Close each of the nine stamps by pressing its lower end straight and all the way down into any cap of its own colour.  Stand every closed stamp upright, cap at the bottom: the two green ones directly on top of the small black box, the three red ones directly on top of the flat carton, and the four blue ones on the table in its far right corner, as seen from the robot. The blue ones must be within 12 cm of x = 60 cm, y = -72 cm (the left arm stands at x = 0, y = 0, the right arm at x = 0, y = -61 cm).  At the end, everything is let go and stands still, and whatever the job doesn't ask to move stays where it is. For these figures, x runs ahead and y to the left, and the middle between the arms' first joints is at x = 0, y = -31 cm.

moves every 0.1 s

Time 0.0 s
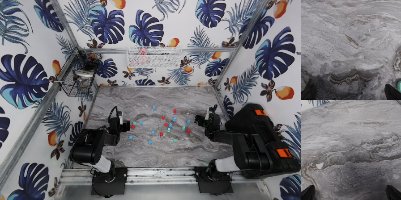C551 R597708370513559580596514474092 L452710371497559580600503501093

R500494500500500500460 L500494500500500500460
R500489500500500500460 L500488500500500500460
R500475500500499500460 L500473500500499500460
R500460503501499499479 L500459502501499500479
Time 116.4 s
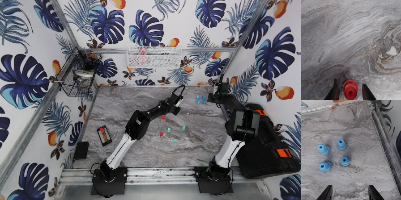C551 R621695404521578559596494473047 L558710394539578549575503434033

L498512499
L499503500
L500497501
L501496502
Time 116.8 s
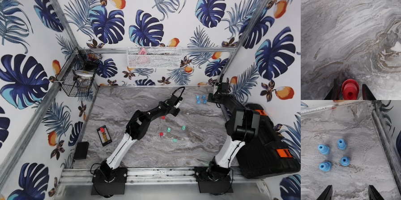C551 R621695404521578559596494473047 L558713394538579548575503434033

L501496501
L500496500
L500497500
L500497501
L500497501
L500497501
L500497501
L500497500
L500497501
L500497501
L500497501
L500497500
L500497500
L500497500
L500497500500500500467
L500497501500500500467
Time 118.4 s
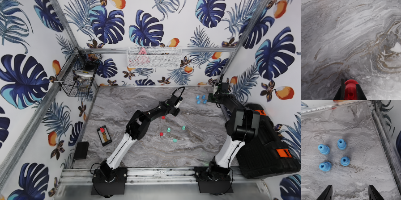C551 R621695404521578559596494473047 L558713394538579548575503434016

L500498500500500500485
L500497500500500500485
L500498500500500500485
L500498500
L501498500
L496495498
L492493496
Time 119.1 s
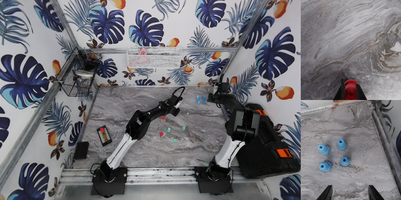C551 R621695404521578559596494473047 L558713394538580547575503434016

L479487488501499500490
L467479482501498500490
L457471478501497499490
L455463480503496497490
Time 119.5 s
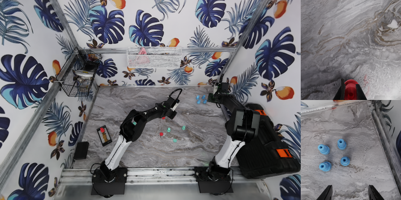C551 R621695404521578559596494473047 L548710384535582545576503435016

L456465486505496496490
L458471490504495496490
L468486494504496497490
L474498494502497498490
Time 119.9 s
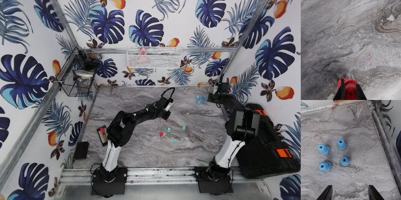C551 R621695404521578559596494473047 L536701379535580548578503438016

L484507497
L490509501
L494504504502499498490
L496501505502499498490
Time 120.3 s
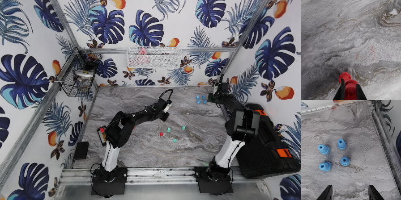C551 R621695404521578559596494473047 L534703378535580549578503438016

L495502504
L494502503
L494502503
L494503503
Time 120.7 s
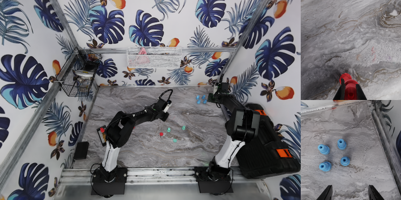C551 R621695404521578559596494473047 L534703378535580549579503438016

L495501502
L498499502
L500498501
L501497500
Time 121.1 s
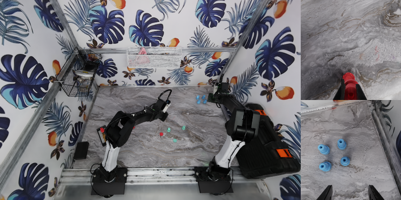C551 R621695404521578559596494473047 L533704379535579550579503439016

L500498500
hold
hold
hold
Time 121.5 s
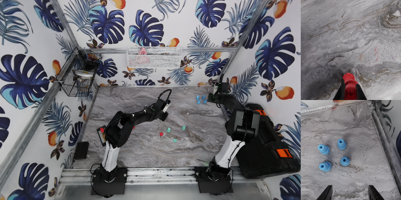C551 R621695404521578559596494473047 L533703379536579550579503439016

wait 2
L500503502
L500505504
L500510506
L501514508
L502518506
L502524504
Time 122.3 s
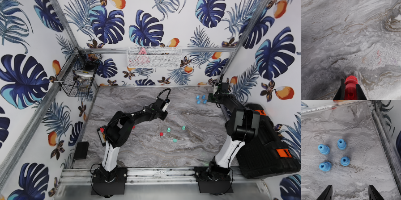C551 R621695404521578559596494473047 L532702381536577552580503440016

L502527502
L501528500498501502490
L500526498497501503490
L500523498497501503490
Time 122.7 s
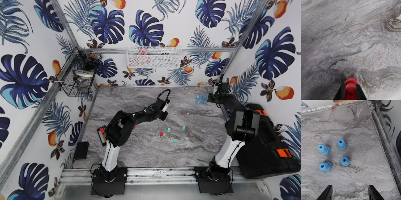C551 R621695404521578559596494473047 L533704382537577553580503440016

L500521499497501503490
L500520499497501503490
L500521499497501503490
L500518499498501502490
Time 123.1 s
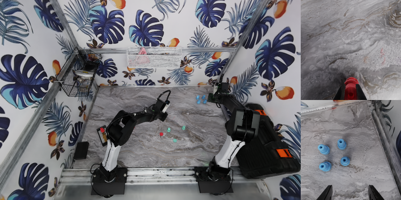C551 R621695404521578559596494473047 L532708381535579551580503440016

L501509500
hold
L502497501
L501498500
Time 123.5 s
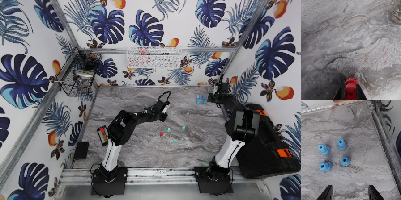C551 R621695404521578559596494473047 L532710382535579551579504439016

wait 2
L501500498
L501501498
L500503498
L500505498
L500508497
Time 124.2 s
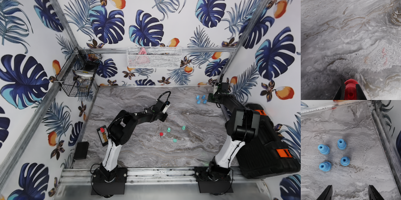C551 R621695404521578559596494473047 L533709382536578551579504439016

L500510497
L497518494497500502490
L494525491495500504490
L494523491495500504490
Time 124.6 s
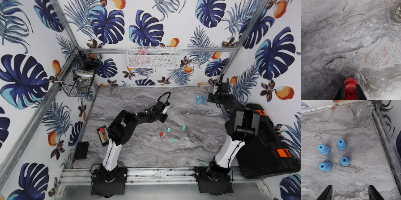C551 R621695404521578559596494473047 L533712381535579551579504439016

L496518492496500503490
L496513493497500503490
L496513493496500503490
L496513493496500503490
L496513493496500503490
L496513493497500503490
L496512493497500503490
L496512493497500503490
L495512494496500503490
